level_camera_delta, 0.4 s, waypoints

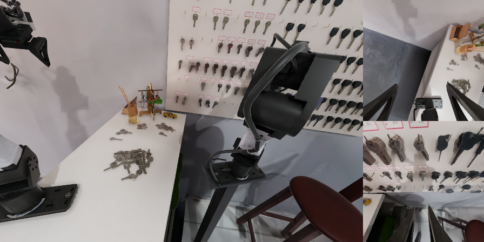R 363 158 597, 9 52 85, 99 2 -12, 22. L -452 107 435, -10 89 44, 97 0 22, 92. Camera 415, 6 52 85, 99 -11 0

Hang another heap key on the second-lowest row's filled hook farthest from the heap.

R499502500500500500501 L500500500
